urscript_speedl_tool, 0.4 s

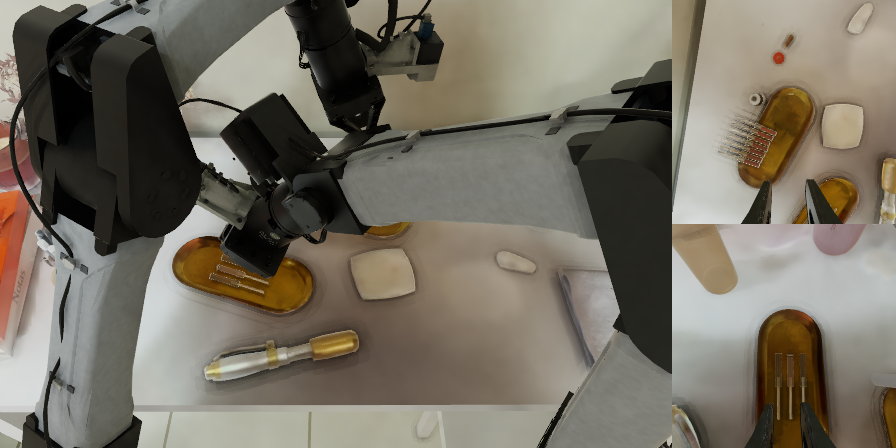R -124 469 342, -58 77 26, 33 -7 94, 20. L 35 387 465, 32 94 7, 23 0 -97, 25. Camera 573, 0 78 62, 100 0 0

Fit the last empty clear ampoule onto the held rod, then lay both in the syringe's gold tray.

halt
